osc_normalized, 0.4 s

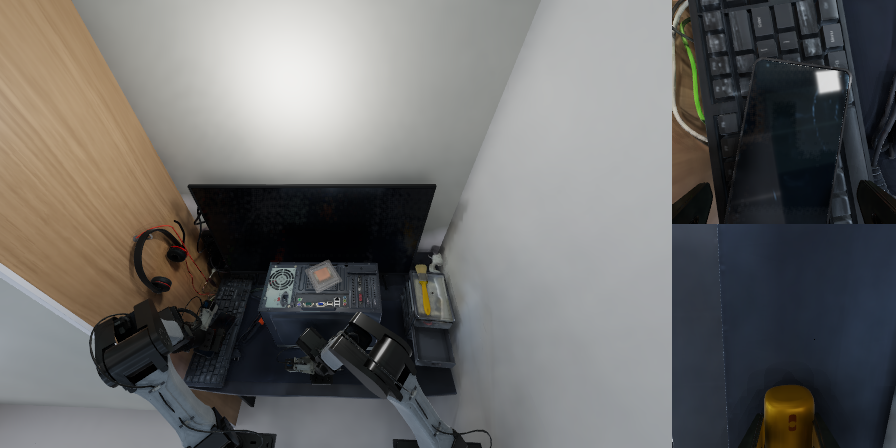R 226 64 18, 12 23 -97, 99 4 13, 28. L 312 440 71, 48 -4 -88, -16 -99 -4, 92. Camera -44 -24 984, 70 4 -71, 4 -100 -2

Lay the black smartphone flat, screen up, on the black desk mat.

[-0.022, -0.016, 0.065, -0.001, 0.000, 0.000, 0.54, 0.000, 0.000, 0.000, 0.000, 0.000, 0.000, -1.00]
